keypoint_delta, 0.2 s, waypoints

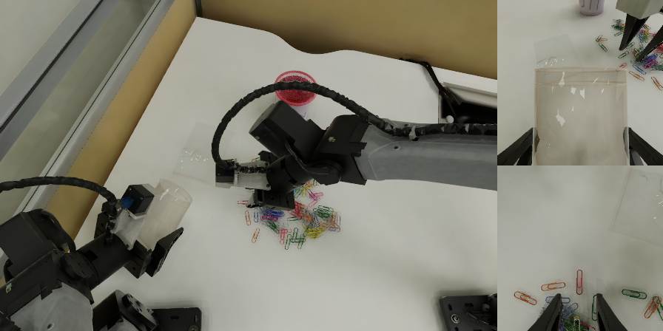R 18 550 204, -50 87 -2, -3 1 100, 35. L -145 516 147, 48 57 66, 79 3 -61, 83. Camera 592, 2 90 44, 100 -2 0

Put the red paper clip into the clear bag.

R499503499501500506503500497 L500494501502492504510495500
